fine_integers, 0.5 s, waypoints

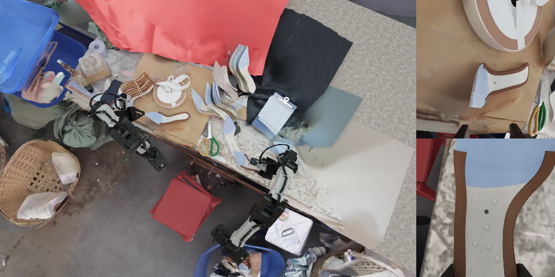R 371 -133 37, -26 45 -86, 88 48 -2, 45. L 94 481 120, 69 -17 -70, 59 -43 68, 33. Camera 75 -70 1344, 15 17 -97, 74 -67 0
37075,-13287,3740,-13563,-22712,-3581,4472,9390,48059,11985,21552,12447,7486,3262

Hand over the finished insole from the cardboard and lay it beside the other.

37079,-13284,3744,-13549,-22728,-3589,0,8447,48102,10461,21429,12659,7276,3364
